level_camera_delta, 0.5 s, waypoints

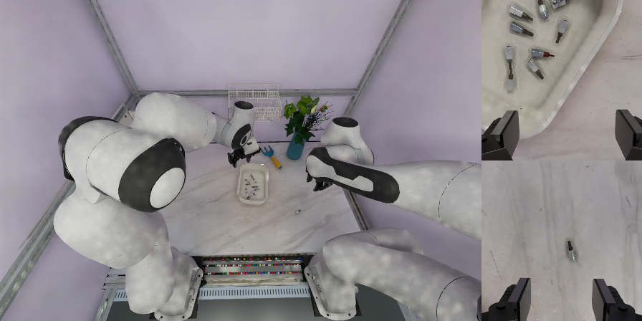R 312 667 417, 1 100 -3, 34 -3 -94, 42. L 3 698 559, -3 100 0, -89 -3 -46, 65. Camera 893, 0 77 63, 100 0 0

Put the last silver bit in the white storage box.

R468583473498473501500 L354436400501417498520
